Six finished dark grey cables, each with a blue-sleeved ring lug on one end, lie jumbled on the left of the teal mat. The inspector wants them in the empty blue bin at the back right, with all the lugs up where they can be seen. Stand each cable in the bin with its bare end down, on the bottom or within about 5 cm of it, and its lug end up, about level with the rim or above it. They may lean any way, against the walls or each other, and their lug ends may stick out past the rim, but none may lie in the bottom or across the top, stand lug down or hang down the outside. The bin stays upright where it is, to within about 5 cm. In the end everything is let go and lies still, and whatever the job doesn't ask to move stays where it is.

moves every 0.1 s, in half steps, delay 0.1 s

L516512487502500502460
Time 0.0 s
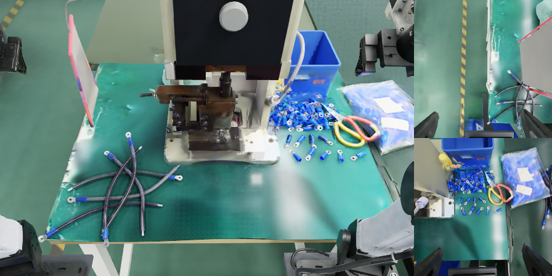C549 R582601379500588548600500499092 L403603379499588548600500503092

L531526475503500504460
L545532461509498503460
L547528452513494504467
L545532449515492504479
L541536453512492502495
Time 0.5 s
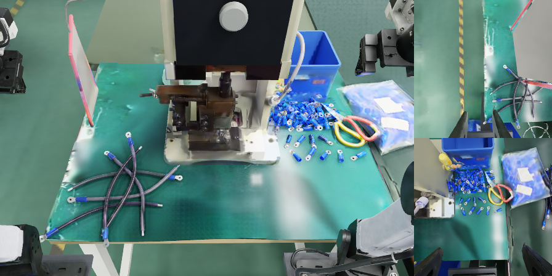C549 R582601379500588548600500499092 L413611371499586550600502498021

L538542456512492500500
L536544458514492500500
L534546458514492500500
L532546461514492498500
L531548467514494498500
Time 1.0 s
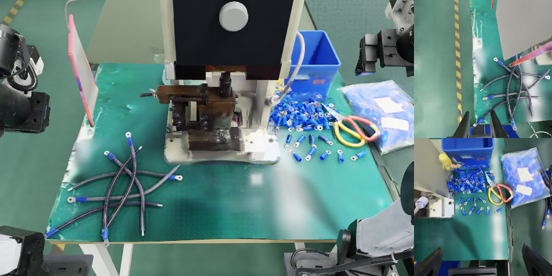C549 R582601379500588548600500499092 L424623361501583556600503494021

L532550473516494498500
L533552477516496498500
L533552481516496496500
L532550483516496496500
L532550485515496494500
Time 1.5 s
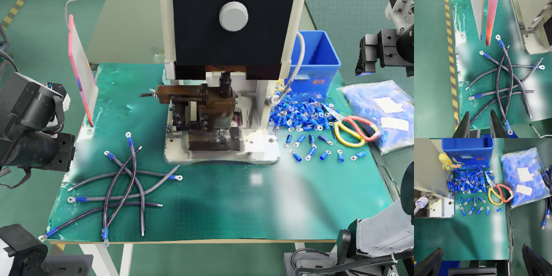C549 R582601379500588548600500499092 L434636354507578562599503485021

L532552485517496493500
L532550485519496493500
L532550485519498493500
L530548487521498491500
L531550489521498491500
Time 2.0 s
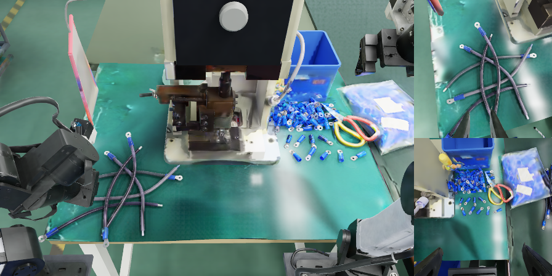C549 R582601379500588548600500499092 L444650349515573566597503475021

L529550492519498489500
L516530500515494492500
L509530507514494496500
L514528510513494494500
L513534508510498498500
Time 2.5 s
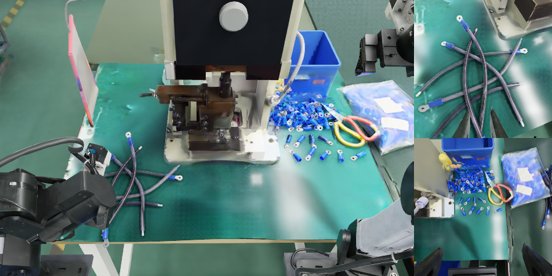C549 R582601379500588548600500499092 L450659348521567571596499472021

L507524507508498501500
L502516514506498501500
L503510518506498499500
L501510518
L498512516
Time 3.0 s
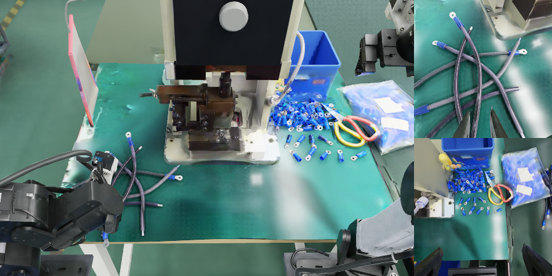C549 R582601379500588548600500499092 L452663350522564574596498473021

L498514514
L500514512
L502516512
L501512508
L499508504
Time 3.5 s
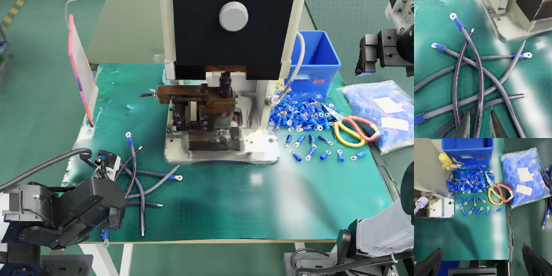C549 R582601379500588548600500499092 L452666352521564574596499474021

hold
hold
hold
hold
hold
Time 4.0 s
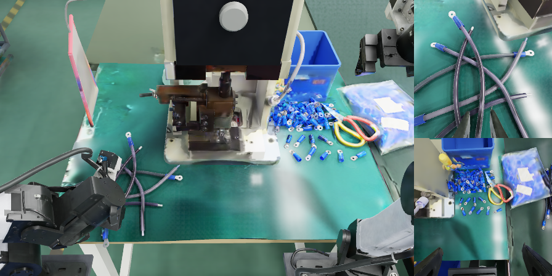C549 R582601379500588548600500499092 L452666352521564574596500473021

hold
hold
R491500497502498502462 L506508511486498504500
R483502496505496503462 L511514521473498508500
R475500494507496507483 L522514527463500510500
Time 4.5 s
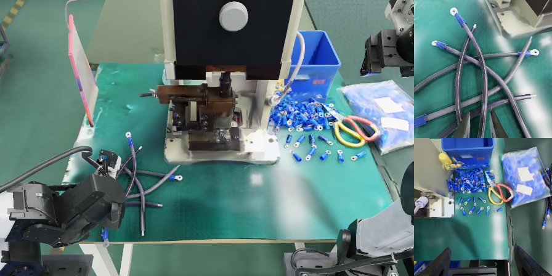C549 R582603379499588547600501500055 L450670355513572568597504477021

R464494491512494510500 L541502530462504502500
R456492489516492514500 L541510530475506496500
R452494489517492516500 L537522529485508494500
R450494487515492516500 L528522524493508495500
R450496487515492518500 L519524517494508499500
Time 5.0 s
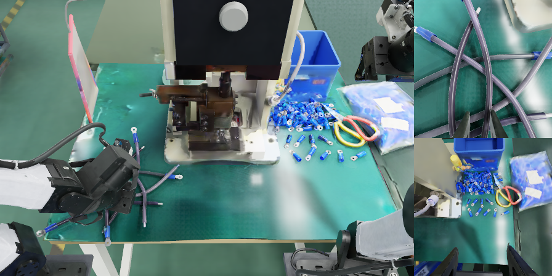C549 R575603377493584554600506504055 L454674361514580559597500477021

R450496487515492518500 L512520510496506501500
R450496487515490518500 L507518505
R448496488513490518500 L504514497494504503480
R449496485513490518500 L503512493494504503480
R449496485513490520500 L501508492494502501493
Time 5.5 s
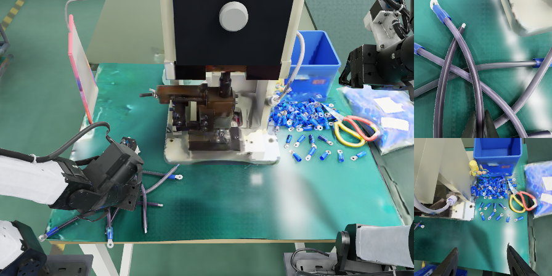C549 R567604375483578560598513511055 L455676363514580559597502475008

R449496485513490520500 L501508494494500501494
R449496484513488520500 L501508494494500501494
R449498484513488520500 L503508493
R451498483513488520500 L503498493500498498494
R451498483511488521500 L503490495504494497494
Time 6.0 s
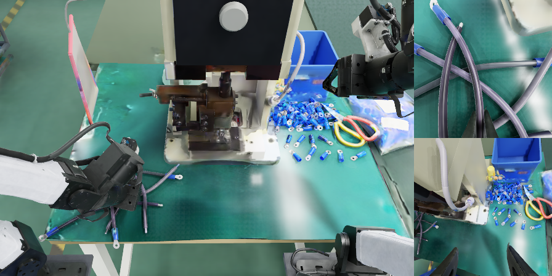C549 R559604373471570566596521520055 L455676363514580559597502475007

R451498481511488521500 L502486498505484495494
R451498481511486521500 L504482501509476493494
R453498481510486523500 L507480505509470493494
R453496481510486523500 L508478511511466492494
R450496479510486523500 L508476515511468492494
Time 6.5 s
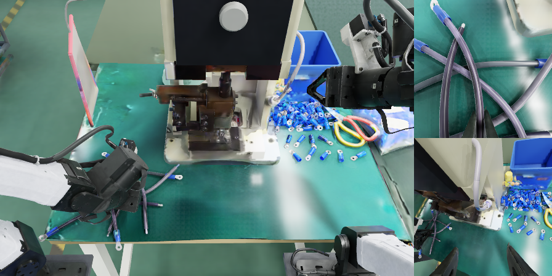C549 R550604370459560569591528530055 L455676362508579561599503484007

R450498477509484521500 L508474515511470492494
R454498477509486521500 L507456509511476492494
R456498478509486521500 L507436503511482492494
R458498478509484521500 L517416491512492488494
R458498478507484521500 L532400485515500479494
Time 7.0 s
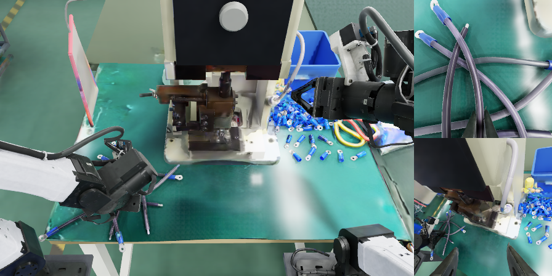C549 R542605367446548569584535542055 L453673359499581559600506494007

R458498476507484521500 L551402474518510469494
R460496474507484521500 L557416463515516465494
R462496473507484521500 L560432454515524463494
R462496473507484521500 L561444448515528463494
R462498473507482519500 L558450453519530465494
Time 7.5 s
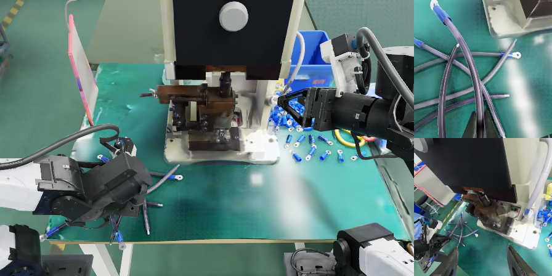C549 R534605363433534566574541554055 L465660348527574562596486474007

R464498473507482519500 L551456462522530470494
R466496473507484519500 L549450476528528473494
R467496473507484519500 L546444485535528476494
R469494472507484519500 L548438495539528480494
R471494472507484519500 L547436503542528483494
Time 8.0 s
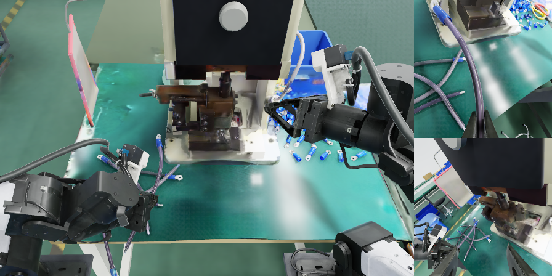C549 R528604359424523561564543563055 L477652343554557562584471453007

R471494470507482519500 L548432509544526485494
R471492468507482517500 L548432511547526487494
R473490468507484517500 L546432511547526489494
R475486467509484519500 L546438511545526493494
R479482469509488519500 L546442509546526495494
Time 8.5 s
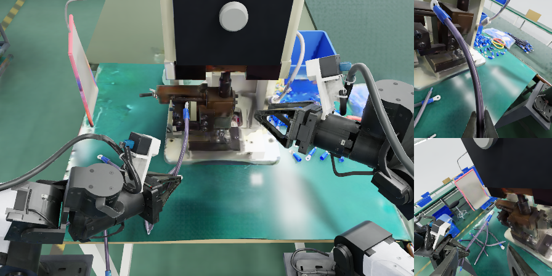C549 R522602354415509553551544574055 L488636345572527564569472433007

R481480470509490517500 L548440507545528493494
R485472478509494517500 L547442505545528493494
R488466486508498515500 L547438503547528491494
R493478495504500512500 L534462495534522497494
R494478503503502508500 L531464493532520497494
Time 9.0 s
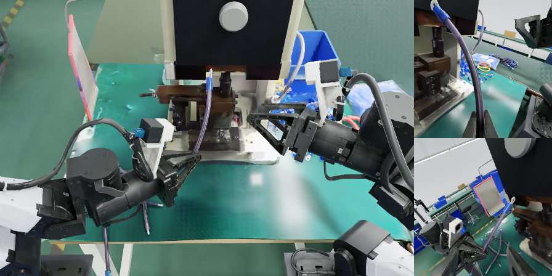C549 R518597349411497546540543581055 L498625348582504557557487419007

R493478507501504506500 L530454497531518489494
R489478506501502506500 L529450502528516488494
R493478507503504506500 L522464497521512493494
R497474507503504506500 L520458497519512491494
R497474507503504504500 L520448499521510489494
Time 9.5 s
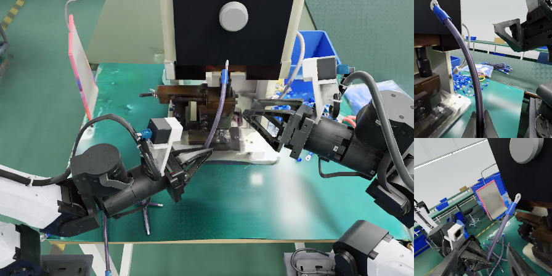C549 R516596349412495546540543581055 L502621349587493549549496413007

R495472507 L518448501518508487494
R497464505505502505500 L520444501518508487494
R498458502507502507500 L518444501516508485494
R498454500507502509500 L516444502516508485494
R498456500507502507500 L516444502516506485494
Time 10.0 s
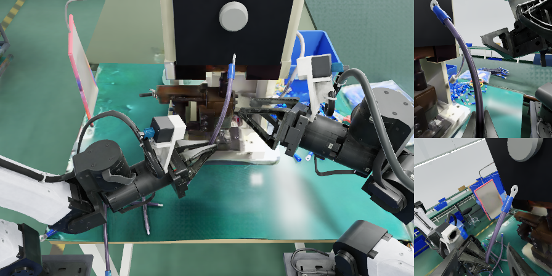C549 R515596351412496547541543580055 L504619349588487545546501411007

R500458500507502507500 L514448502514506488494
R502460500507502507500 L512452500512504488494
R502462498507502507500 L508456501508502489494
R502464498505502507500 L506458499508502489494
R502464498505502505500 L506458501506500489494
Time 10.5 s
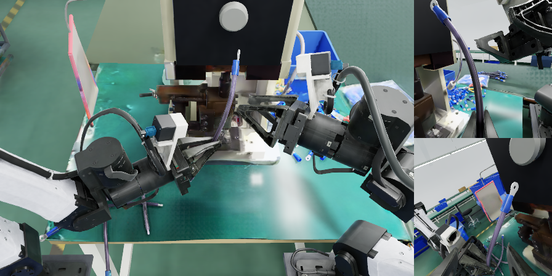C549 R514596351412495547541543580055 L505617349589484543544503410007

R504464499505502505500 L506458501507500491494
R504472497505500505500 L504468501505500493494
R502488500 L500480500
R500496500 L498488498
L498490498
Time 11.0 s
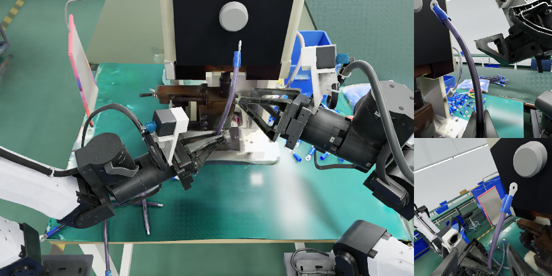C549 R514591351412492547540542581055 L506613350589481542543504410007

L498490498
L498492500
hold
hold
hold
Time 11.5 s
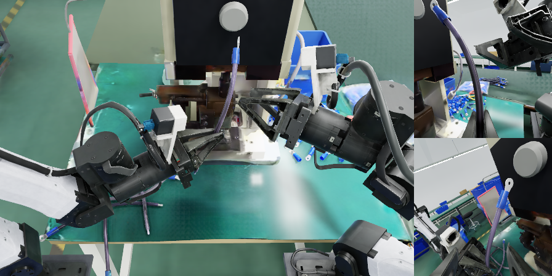C549 R514591351412492547540542581055 L506612349588479542543504410007

hold
hold
hold
R498500510489500506500
R495500523479498511500
R493502533470498515500
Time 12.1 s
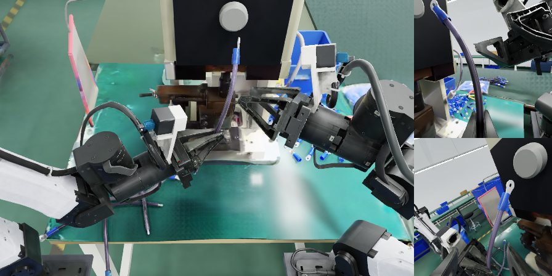C549 R514591352413491548539545580055 L506612350588479542544504410007

R491506534464496518500
R476504528474494514500
R465500524483496509500
R463502520488498504500
R468500515494498501500
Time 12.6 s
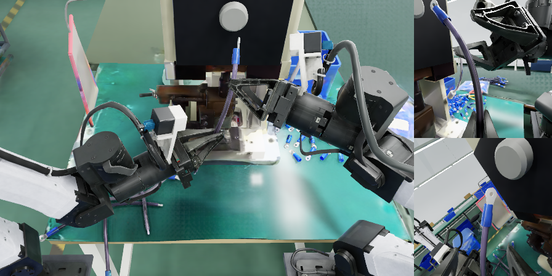C549 R508591359412492547533559574055 L506612350588479542544504410007

R482496513
R489494510
R495494505500504502460
R498494502500504502460
R502496502500504502467
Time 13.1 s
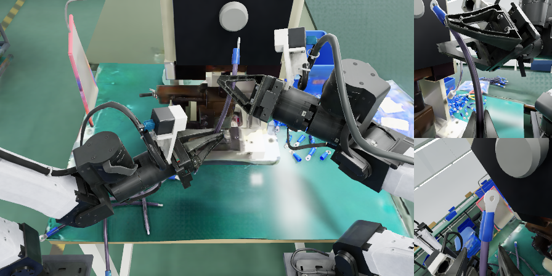C549 R505591360412492546533560573016 L506612350588479542544504410007

R502498502500502502485
R502498500502502500493
R502498498502502500494
R502498498502502500495
R502498500502502500495
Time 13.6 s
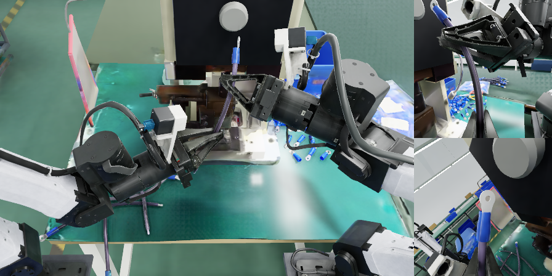C549 R506591361412492547533561572007 L506612350588479542544505410007

hold
hold
L500504500498500500528
L500504500498500498528
L500502500498500500519
L502504500
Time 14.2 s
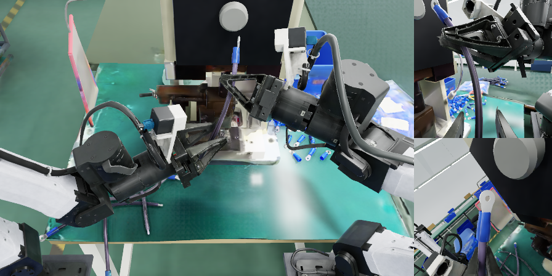C549 R506591361413492548534560572007 L506612350588479542544504410034

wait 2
L489506494
L478510489
R516500502500504498495 L463512483
R533500505499508496495 L452524479500500502500
R558492511501518494495 L448532478497498505500
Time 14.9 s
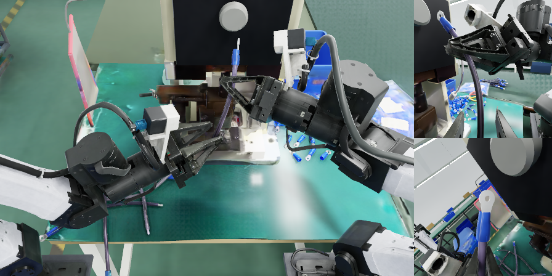C549 R507593361413495550537561570007 L502611348588477542544504410034

R573484515503524491495 L448538480493498507500
R582478518505526491495 L454538489487494510500
R582476520506528489495 L459540498479492511500
R582480520504528487495 L466540505476490512500
R580484520504528485495 L469540507473488510500
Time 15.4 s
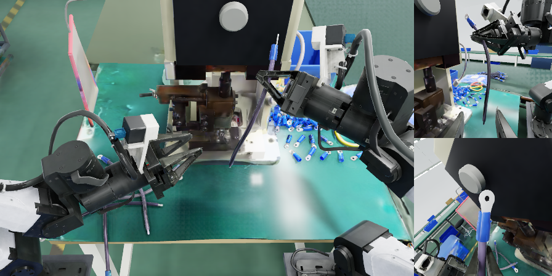C549 R527592367428505569558559556006 L493616346588488546546498411034

R579482524504530485495 L471540510473486510500
R577482525504530483495 L474538512473486510500
R570486534499528482495 L474532512473484508500
R567488544497526480495 L476524512473484506500
R559494558493520479495 L476514512474484504500
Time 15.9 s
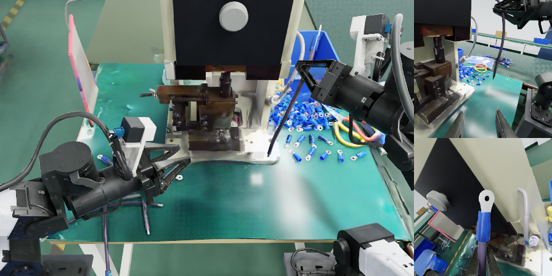C549 R542590373446513583574554540006 L489625347585507553553489416034

R554502565490518477495 L478504514476484504500
R551502567490516477495 L477502512476484504500
R550498565490514477495 L477502512476482504500
R553494567490514477495 L476502512476482504500
R553492569490514477495 L475504510476480504500
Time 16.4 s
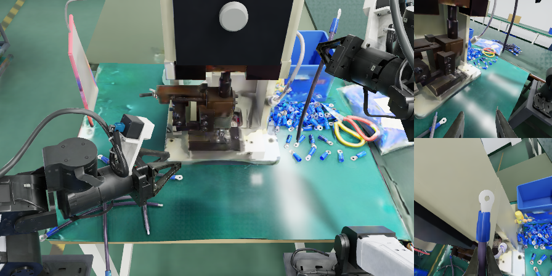C549 R553590387460529587585547524006 L484630349578525557562480424034

R546488574491514479495 L473504510476482504500
R540484577491516481495 L473504508478480503500
R530482580493516483495 L473502508479480505500
R525480581494518485495 L473502508479480505500
R513476583496518488495 L473500508479480505500
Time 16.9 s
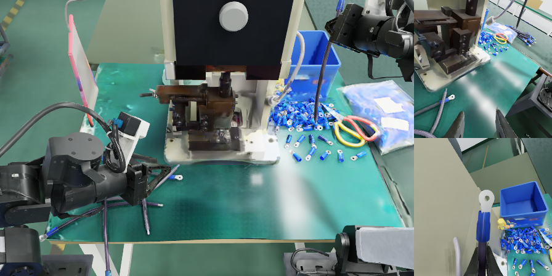C549 R559588403471540587591539512006 L478635349569542559571474435034

R502478583497516490495 L471502507479480505500
R502484583497514494495 L471502507479478505494
R505488584497514496495 L469504507481478505494
R507494586499514496495 L469504507481476505500
R509498586499512496495 L469508507479476509500
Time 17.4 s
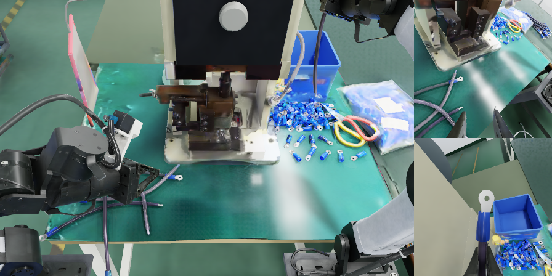C549 R559584421480543588594534505006 L472638347559557557579470447029

R511504587501510496495 L469508507479476509500
R511502587503506495495 L469510507481476509500
R511506587505504495495 L468510505481478509500
R514508589505502493495 L468510503481478511500
R516512589505502491495 L470510501481478511500
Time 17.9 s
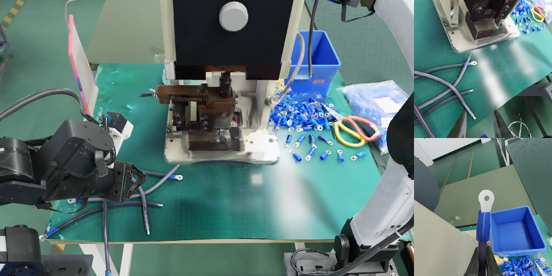C549 R559585439483542589595532503006 L466641347546571554588472462029

R516514589505502491495 L471510498479478511500
R520520588507502493495 L471512498479478511500
R521522588507502493495 L473512498479478511500
R521530584505502493495 L473512494479478511500
R517536584503502495495 L472512492479478511500
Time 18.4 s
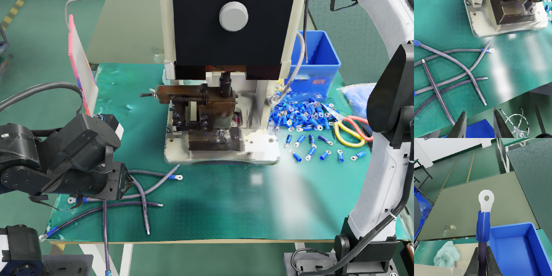C549 R560589456485539591596528504006 L459644345530583547595478478029

R514546579 L474514492479478511500
R512552577 L474514492479478511500
R510564567496502501495 L474516492479478511500
R509570561492502501495 L474516492479478511500
R510578549490504503495 L476520489479480511500
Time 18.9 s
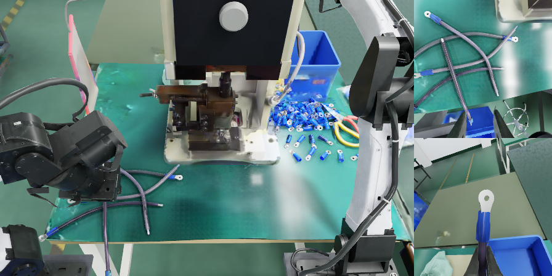C549 R560601472485541590596527504006 L452648343514592537599487495029

R508584541486504504495 L476522489480480513500
R507588535484504504495 L476528489480480513500
R507592533483504505495 L474532492482478513500
R508590523483504507495 L479536497483482511500
R507582517485506506495 L479540497485484510500
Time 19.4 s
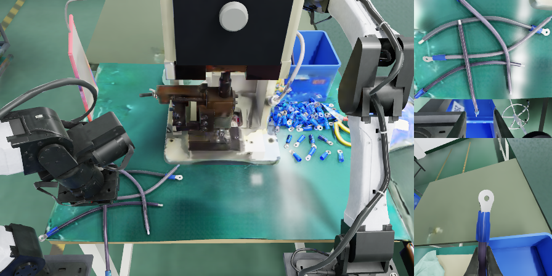C549 R559615477485549586596528501006 L449653342503596527600495507029

R506570513485506506495 L481542495487488510500
R505554509489504506495 L483538493489494510500
R507552509490504503495 L485536496491496507500
R505546505494504503495 L485534496493496505500
R505546505494504503495 L485534496493498507500
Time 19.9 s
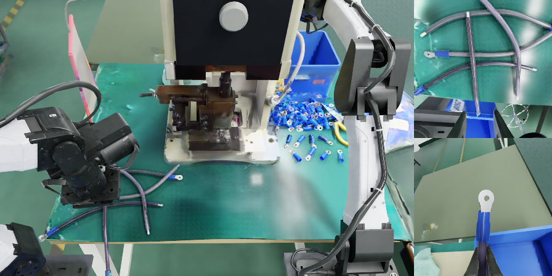C549 R559622478485552584596530499006 L447657342499597523599498513029

R507556503490504503495 L485532494495500507500
R508560501490504503495 L485530494495500507500
R508562501490504503495 L483530495495500507500
R508568499488502502495 L485530496495500507500
R506560499488502502495 L485530496495500507500
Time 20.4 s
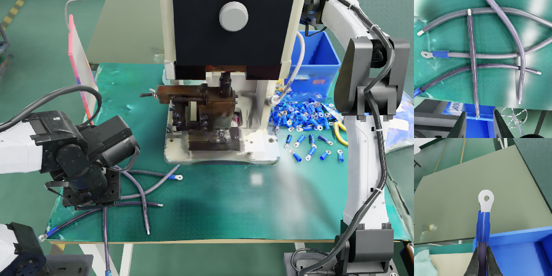C549 R559625479485552584595530498006 L447660343499597522599498515029

R506554499490502502495 L485526494495502507500
R506552499490502503495 L485522492495502507500
R506552499490502502495 L487520492495502507500
R506548499490502503495 L487520492495502507500
R506546499492502503495 L487520492495502507500
